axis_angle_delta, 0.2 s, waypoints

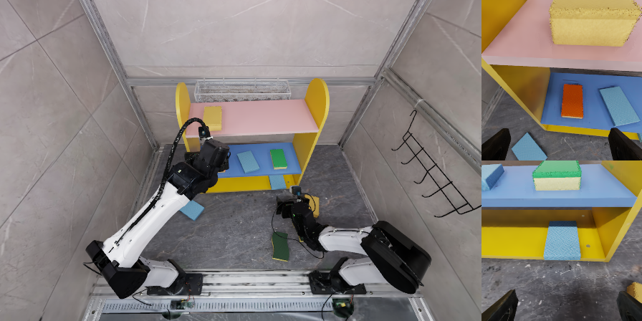R 319 -157 100, 92 10 -37, 10 -99 -1, 91. L 345 176 368, 87 15 -48, 15 -99 -3, 90. Camera -120 61 888, 64 0 -77, 0 -100 0

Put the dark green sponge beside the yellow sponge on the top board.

right position: -3.1 -1.8 -2.4; rotation: -0.22 0.97 0.14 15.6; gripper: 9.1
left position: -1.3 2.5 -7.2; rotation: -0.04 -0.18 0.98 13.7; gripper: 9.2
